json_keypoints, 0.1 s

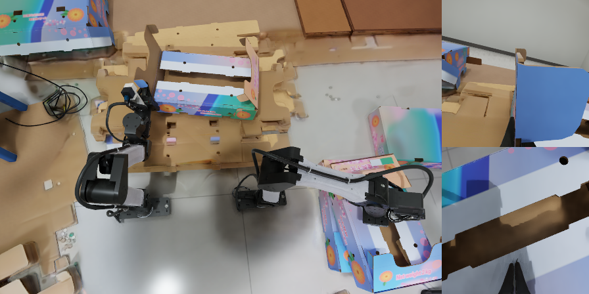R -106 -555 208, -16 -50 -85, -95 31 0, 0. L 406 178 244, 98 -11 15, -14 -96 25, 3. Camera -151 -29 1017, 36 -6 -93, -8 -100 3
{"right": {"points": [-86.6, -495.1, 310.4, -96.3, -558.4, 208.4, -115.3, -552.3, 208.4]}, "left": {"points": [287.7, 190.8, 226.7, 404.0, 166.7, 247.2, 407.3, 188.8, 241.6]}}

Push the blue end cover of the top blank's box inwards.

{"right": {"points": [-83.9, -493.5, 324.0, -95.1, -559.1, 223.7, -114.1, -552.8, 223.7]}, "left": {"points": [287.6, 191.5, 228.3, 404.4, 170.0, 248.1, 407.1, 189.2, 243.1]}}
